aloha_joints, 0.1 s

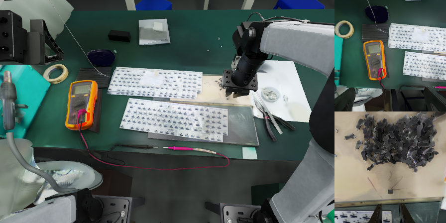R joints 6 117 86 -59 -1 14, 383 -188 48, 2 1 -100, -13 -99 -1, 24. L joints 14 77 99 -83 6 10, 278 278 321, 51 1 -86, 2 -100 0, 92. Camera 56 3 530, 46 6 -89, 6 -100 -4
[0.237, 1.338, 1.734, -1.447, 0.111, 0.183, 1.00, 0.111, 2.034, 1.509, -1.021, -0.009, 0.241, 0.26]

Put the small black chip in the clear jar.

[0.237, 1.338, 1.734, -1.447, 0.111, 0.183, 1.00, 0.112, 2.044, 1.513, -1.023, -0.006, 0.232, 0.25]
